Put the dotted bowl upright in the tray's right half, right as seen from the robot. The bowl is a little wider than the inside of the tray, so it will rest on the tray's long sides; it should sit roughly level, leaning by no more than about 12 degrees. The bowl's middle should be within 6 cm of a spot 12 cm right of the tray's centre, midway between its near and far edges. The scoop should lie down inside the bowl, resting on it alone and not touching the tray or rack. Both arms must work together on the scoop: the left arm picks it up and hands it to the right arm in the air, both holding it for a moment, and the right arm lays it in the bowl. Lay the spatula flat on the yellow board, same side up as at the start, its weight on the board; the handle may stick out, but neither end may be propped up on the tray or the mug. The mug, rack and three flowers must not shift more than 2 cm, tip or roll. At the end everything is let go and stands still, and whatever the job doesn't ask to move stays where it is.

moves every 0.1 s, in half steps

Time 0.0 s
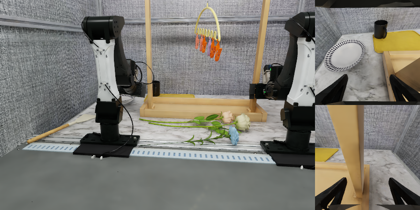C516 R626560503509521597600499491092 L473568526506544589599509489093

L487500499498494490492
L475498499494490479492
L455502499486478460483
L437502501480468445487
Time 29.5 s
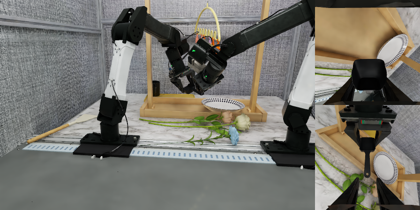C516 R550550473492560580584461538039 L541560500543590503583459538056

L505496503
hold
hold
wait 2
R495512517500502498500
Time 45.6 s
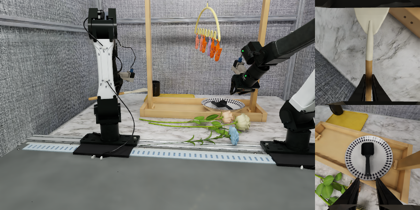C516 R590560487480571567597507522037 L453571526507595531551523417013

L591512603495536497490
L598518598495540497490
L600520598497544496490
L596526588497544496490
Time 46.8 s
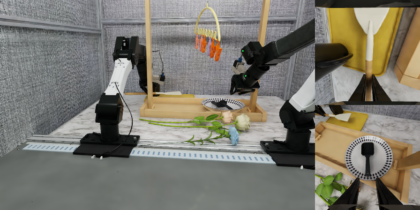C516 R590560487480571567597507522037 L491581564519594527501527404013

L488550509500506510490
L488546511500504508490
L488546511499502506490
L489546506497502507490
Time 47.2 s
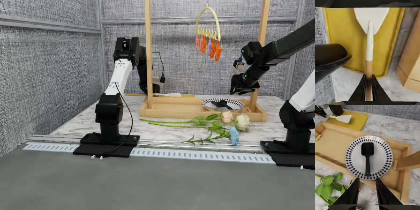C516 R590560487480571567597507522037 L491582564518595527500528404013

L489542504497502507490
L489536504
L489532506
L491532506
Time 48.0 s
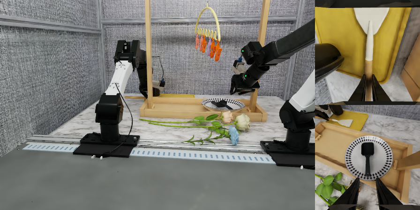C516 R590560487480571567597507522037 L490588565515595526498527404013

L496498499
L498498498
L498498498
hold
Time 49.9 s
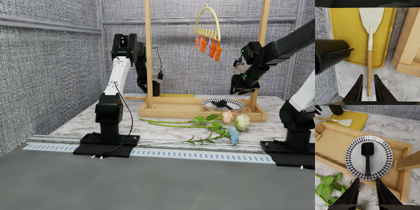C516 R590560487480571567597507522037 L487575562517594528499529404025

L459442449498500502500
L466474456495500505500
L486490474
L497496484
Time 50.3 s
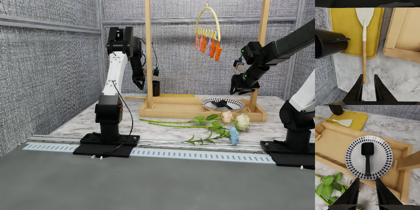C516 R590560487480571567597507522037 L482571556516595526499527404025

L498488490
L498486492
L499486494
L499484494
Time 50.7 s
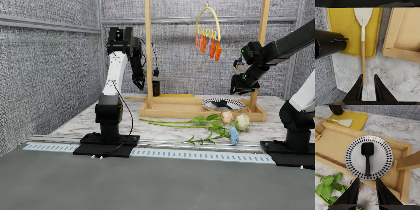C516 R590560487480571567597507522037 L482571556516595526499526403025

L499484496
L499486496
L500492498
hold
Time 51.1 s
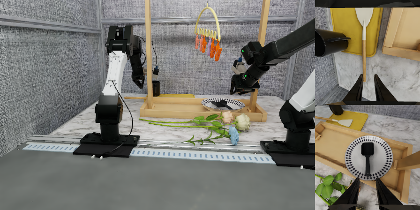C516 R590560487480571567597507522037 L481569555515595527499528404025

L500504498
L500506500
L500504500
L500504500
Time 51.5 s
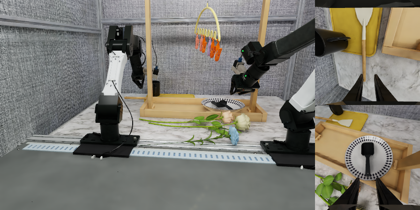C516 R590560487480571567597507522037 L481569555515595527499527404025

L500504500
L500504500
L500504500
L500504500
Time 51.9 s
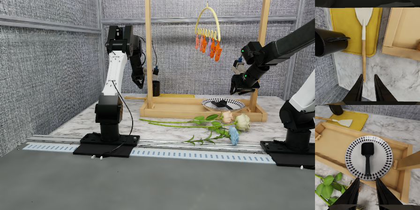C516 R590560487480571567597507522037 L481569555515595527499527404025

hold
hold
hold
hold
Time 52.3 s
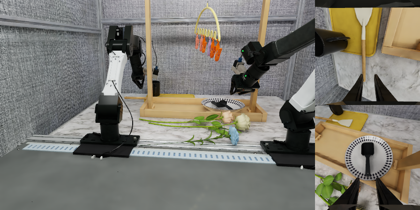C516 R590560487480571567597507522037 L481569555515595527499527404025

hold
hold
hold
hold
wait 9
done
